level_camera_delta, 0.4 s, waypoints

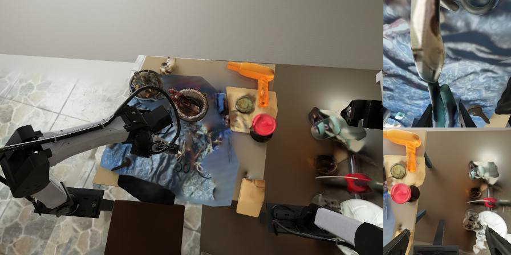R 447 555 244, 4 90 44, 100 0 -9, 92. L -155 801 225, -1 100 1, -23 0 -97, 30. Camera 858, 0 94 35, 100 0 0

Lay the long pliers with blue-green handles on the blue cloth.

R500500500500500500500 L491505497498451500470
